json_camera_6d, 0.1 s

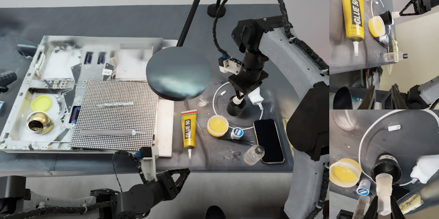R 250 -48 711, 7 57 82, 83 -49 26, 18. L 52 176 609, 78 -32 53, 40 -38 -83, 24. Camera 710, -2 -49 -87
{"right": {"position": [0.250, -0.048, 0.711], "rotation": [-0.549, -0.665, 0.506, 0.833, -0.488, 0.263], "gripper": 0.018}, "left": {"position": [0.052, 0.176, 0.609], "rotation": [-0.474, -0.864, 0.169, 0.404, -0.384, -0.830], "gripper": 0.024}}

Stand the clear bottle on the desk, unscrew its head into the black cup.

{"right": {"position": [0.254, -0.034, 0.740], "rotation": [-0.548, -0.667, 0.504, 0.833, -0.491, 0.256], "gripper": 0.000}, "left": {"position": [0.052, 0.176, 0.609], "rotation": [-0.473, -0.865, 0.169, 0.406, -0.384, -0.829], "gripper": 0.024}}
